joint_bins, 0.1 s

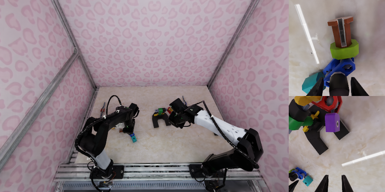R joints 37 83 66 -52 0 69, 262 -110 141, 28 22 -93, -49 -80 -34, 20. L joints -27 95 60 -54 0 -109, 250 177 47, -1 0 -100, 99 -14 -1, 43. Camera -133 67 872, 66 0 -75, -1 -100 -1

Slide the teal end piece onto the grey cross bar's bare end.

128 128 128 128 128 128 53 128 128 128 128 128 128 99
